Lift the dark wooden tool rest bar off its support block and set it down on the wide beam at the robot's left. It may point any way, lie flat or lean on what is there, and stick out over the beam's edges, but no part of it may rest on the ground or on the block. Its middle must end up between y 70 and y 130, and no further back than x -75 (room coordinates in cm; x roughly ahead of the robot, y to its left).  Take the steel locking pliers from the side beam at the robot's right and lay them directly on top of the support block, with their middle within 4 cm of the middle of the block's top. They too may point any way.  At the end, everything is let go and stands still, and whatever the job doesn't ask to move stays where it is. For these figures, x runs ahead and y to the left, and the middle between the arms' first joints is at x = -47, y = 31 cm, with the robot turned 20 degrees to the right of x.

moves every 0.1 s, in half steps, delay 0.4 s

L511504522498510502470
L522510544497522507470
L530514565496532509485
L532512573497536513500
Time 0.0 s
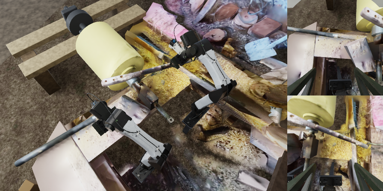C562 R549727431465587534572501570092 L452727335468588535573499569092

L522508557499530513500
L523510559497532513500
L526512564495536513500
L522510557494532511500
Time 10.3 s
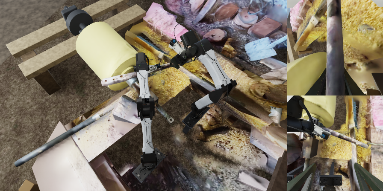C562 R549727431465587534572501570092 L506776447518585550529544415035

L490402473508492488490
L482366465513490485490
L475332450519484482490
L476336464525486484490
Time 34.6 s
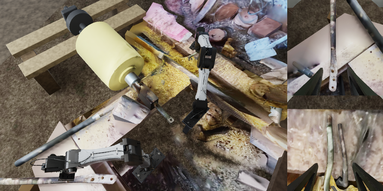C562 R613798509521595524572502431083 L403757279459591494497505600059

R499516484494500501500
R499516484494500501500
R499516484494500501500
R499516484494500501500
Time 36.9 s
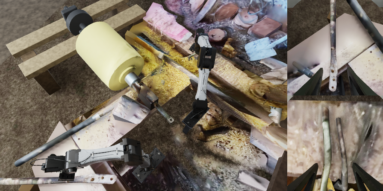C562 R613801507521595521572500431083 L403757279459591494497505600059

R495500497498500502460
R495500497498498502460
R496500499498498502460
R493466495500498500490
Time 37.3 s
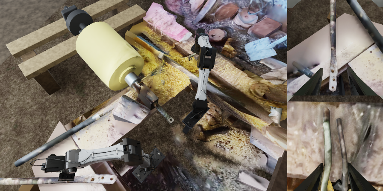C562 R613801507521595522572500430058 L403757279459591494497505600059

R492430493503498497490
R485384487507496496490
R477340480511494494490
R482344500519494494490
R489358527529496494490
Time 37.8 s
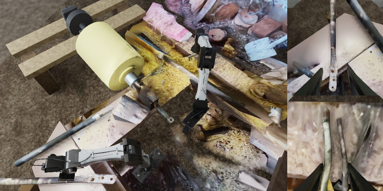C562 R613801506521596520572499430058 L403757279459591494497505600059

R479338517533492493490
R480358510527492492490
R470326492527490492490
R474352493525490493490
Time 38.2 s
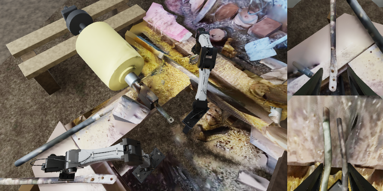C562 R613794500521597513572494431058 L403757279459591494497505600059

R482380502523492493490
R490408510521494493490
R495428507517496494490
R496432509517496494490
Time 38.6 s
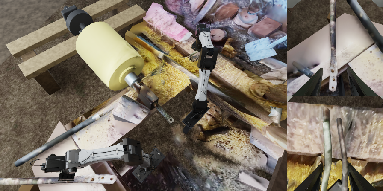C562 R609782498521596517573496432058 L403757279459591494497505600059

R493432508517496494490
R493432508517496494490
R496430509517496494490
R494428510517496494490
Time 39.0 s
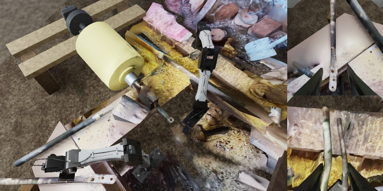C562 R609779498522596519574497432058 L403757279459591494497505600059

R494428511517496494490
R494428511517496494490
R494426511517496494490
R494428511517496494490
R494428511517496494490
R494428511517496494490
R494428511517496494490
R494428511517496494490
R494428511518496496490
R496434511518496496490
R498452511514498497490
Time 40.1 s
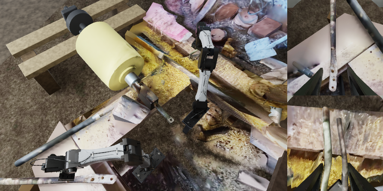C562 R609779497522596519574496432058 L403757279459591494497505600059

R502476508508498498490
R500488508
R500490508
R500490508
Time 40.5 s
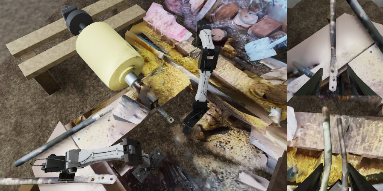C562 R608772498523594525574499433058 L403757279459591494497505600059

R500490508
R479480488504490499490
R458470468504484499490
R455470461502482500490
R447470454500480500490
R446478450498478500490
R440486441496476501490
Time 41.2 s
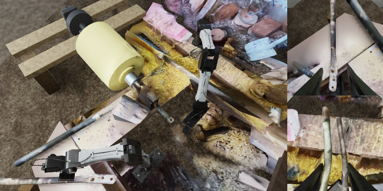C562 R606770496523594526576500435058 L403757279459591494497505600059

R451492455496482501490
R450490456497480503490
R448492450497480503490
R440492439495476503490
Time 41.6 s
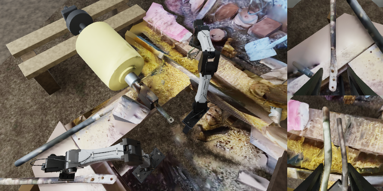C562 R598763489521593530582499443058 L403757279459591494497505600059

R449494452495480503490
R448492450495480503490
R447496444492480502490
R439496435490478502490
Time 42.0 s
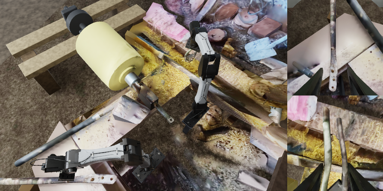C562 R589759481518593533588500452058 L403757279459591494497505600059

R451498451492482502490
R453500451495482503490
R449502445492480502490
R441500435490476500490
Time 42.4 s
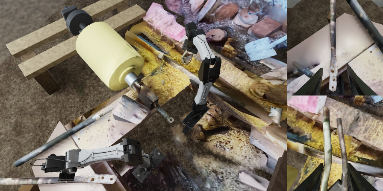C562 R580754474514593535592500462058 L403757279459591494497505600059

R452502449492480502490
R453502451492480502490
R449506445492478500490
R441506437490476500490
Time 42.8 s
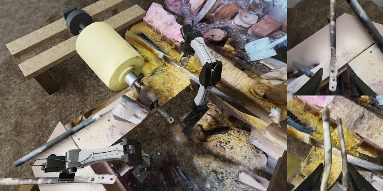C562 R572750466510593536596500472058 L403757279459591494497505600059

R454508448492480500490
R457508450492482500490
R451510445491480498490
R441510437489476498490
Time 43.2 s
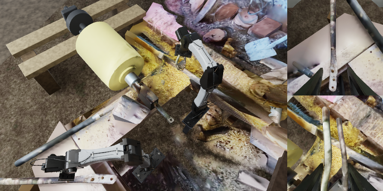C562 R563746457505593538599501484058 L403757279459591494497505600059

R457510452491482498490
R459510452491484498490
R452510447493482497490
R440506439494478499490
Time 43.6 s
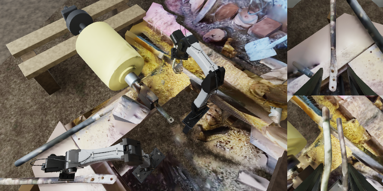C562 R554743449500593538600501498058 L403757279459591494497505600059

R455506454494484499490
R460506455493484497490
R451504451496482499490
R439498444496476501490
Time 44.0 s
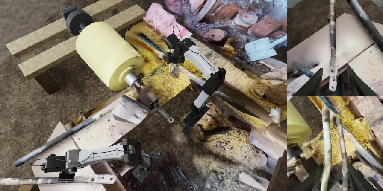C562 R545742440495593537599501512058 L403757279459591494497505600059

R452496457498484500490
R454494459498484500490
R447494454498480500490
R437496446498474500490
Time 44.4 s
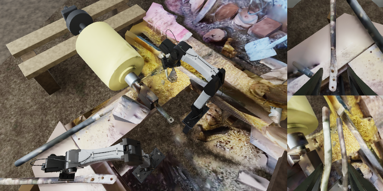C562 R537742431492594534597499525058 L403757279459591494497505600059

R453500463498482500490
R451506463496484499490
R446508456495480497490
R431508443495474495490
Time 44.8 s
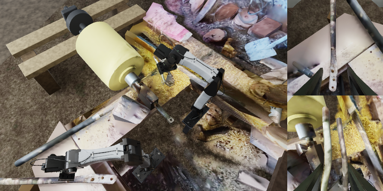C562 R530739422486593533592500539058 L403757279459591494497505600059

R446516460494482493490
R446520460494482493490
R441520453494480493490
R430516441495474495490
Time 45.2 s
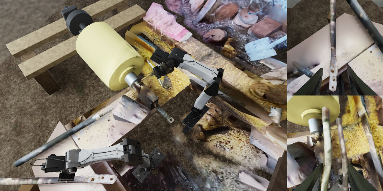C562 R522737414479593532586501551058 L403757279459591494497505600059

R443520455494480493490
R443522455494480493490
R440522449496478493490
R429522437496472493490
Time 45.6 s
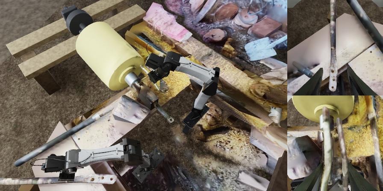C562 R514736405476593529578501562058 L403757279459591494497505600059

R442524451496478491490
R444528451496478491490
R441530445496476491490
R432530433496472491490
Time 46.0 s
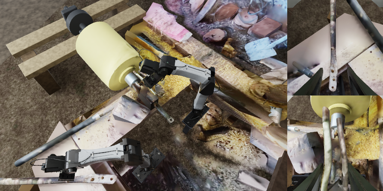C562 R506736397472593525570501571058 L403757279459591494497505600059

R445532446496478491490
R447538446496480491490
R445538442496480491490
R434540432496476491490
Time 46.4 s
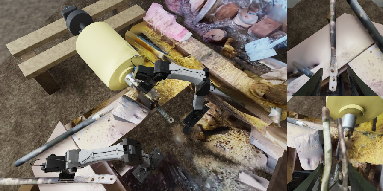C562 R498737388470593522561501579058 L403757279459591494497505600059

R447542444496480489490
R452556447496482489490
R452564447496482489490
R449566445496482491490
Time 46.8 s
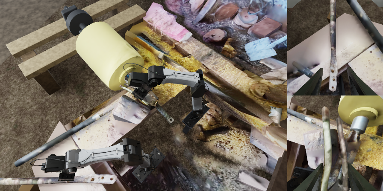C562 R490738379468593519552501586058 L403757279459591494497505600059

R457582454496484491490
R471588469496488491490
R486594481495492487490
R501580487496494482490
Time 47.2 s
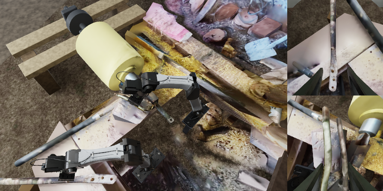C562 R484744371469594515544500590058 L403757279459591494497505600059

R502566489495496487490
R500562490496496491490
R504564491497496488490
R509556492497496488490
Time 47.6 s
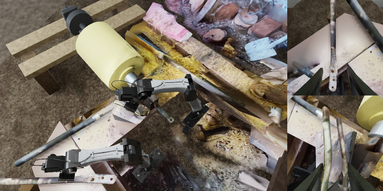C562 R480752368469594513540500591058 L403757279459591494497505600059

R507546492496496493490
R505544493496498493490
R509540492496498493490
R507536492497498495490
